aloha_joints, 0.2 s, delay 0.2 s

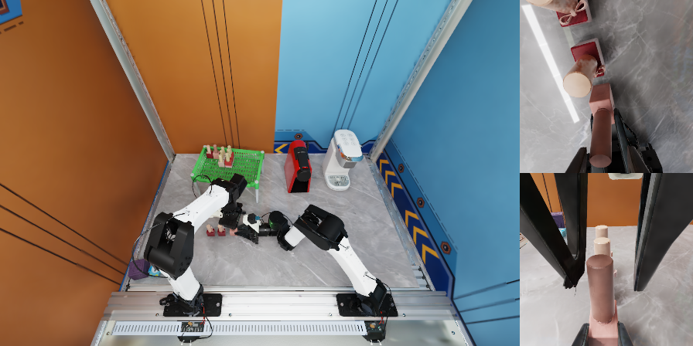R joints 48 141 63 73 -41 -3, 271 166 32, 1 100 -8, 100 -1 -2, 21. L joints -25 97 73 -65 1 -101, 274 178 89, 0 -2 -100, 97 -23 0, 31. Camera -124 66 892, 64 0 -77, 0 -100 -1
[-0.429, 1.686, 1.269, -1.131, 0.019, -1.765, 0.33, 0.844, 2.464, 1.101, 1.271, -0.713, -0.047, 0.22]

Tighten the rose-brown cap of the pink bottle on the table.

[-0.430, 1.689, 1.256, -1.123, 0.003, -1.756, 0.26, 0.844, 2.464, 1.101, 1.271, -0.713, -0.047, 0.00]
